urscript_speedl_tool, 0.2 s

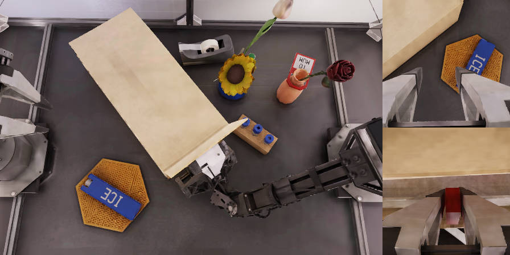R 10 736 162, -50 54 68, 81 1 59, 12. L -228 431 152, 58 82 0, -1 1 -100, 32. Camera 773, 1 95 30, 100 -1 0

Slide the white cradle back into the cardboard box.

speedl(in_tool([0.003, 0.003, -0.010, 0.02, 0.00, -0.01]), a=5) # right
rq_move(235) # right
speedl(in_tool([0.000, 0.000, 0.000, 0.00, 0.00, 0.00]), a=5) # left
rq_move(120) # left
